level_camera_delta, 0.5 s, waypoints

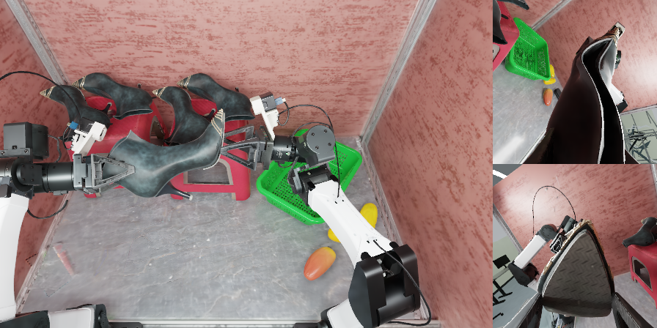R -39 444 415, -99 -15 -4, -10 42 90, 65. L -235 469 356, 95 19 24, 28 -86 -43, 46. Camera 891, 1 78 63, 100 -1 0

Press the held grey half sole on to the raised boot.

R502500500501501500495 L499498502500500500455
